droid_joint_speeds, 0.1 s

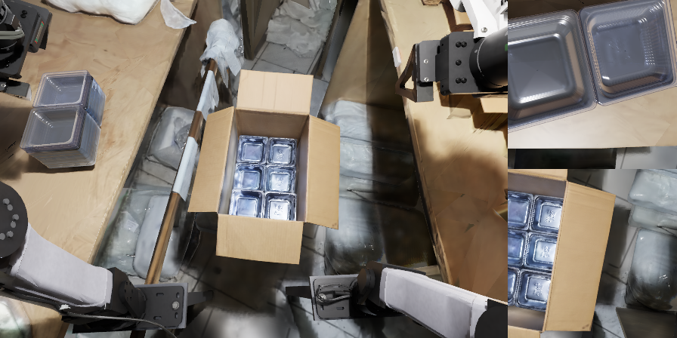R joints -13 77 99 -85 -6 -13, 275 -272 301, 46 2 -89, 2 -100 -1, 92. L joints 11 102 115 -85 -14 -71, 363 343 260, 25 31 -92, 97 -15 21, 92. Camera 24 0 588, 41 -3 -91, -4 -100 2

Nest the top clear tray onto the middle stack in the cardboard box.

[0.00, 0.00, 0.00, 0.00, 0.00, 0.00, 0.00, -0.01, 0.13, 0.11, -0.05, -0.12, -0.37, 0.00]
